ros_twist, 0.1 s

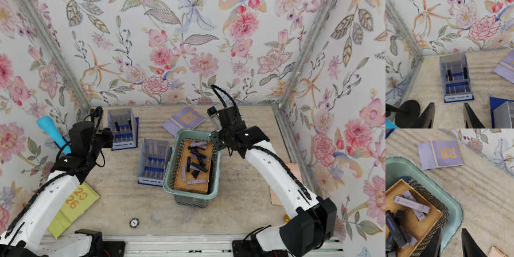R 359 -158 249, 64 18 -74, 47 -86 20, 25. L 377 290 271, 91 12 -40, 6 -99 -16, 35. Camera -123 -61 884, 63 0 -78, 0 -100 -1

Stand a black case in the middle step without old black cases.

right_twist: {linear: {x: -0.190, y: 0.151, z: 0.056}, angular: {x: -0.38, y: 0.75, z: 0.84}}
right_gripper: {position: 0.024}
left_twist: {linear: {x: -0.109, y: -0.063, z: 0.073}, angular: {x: -0.24, y: 0.58, z: -0.20}}
left_gripper: {position: 0.034}
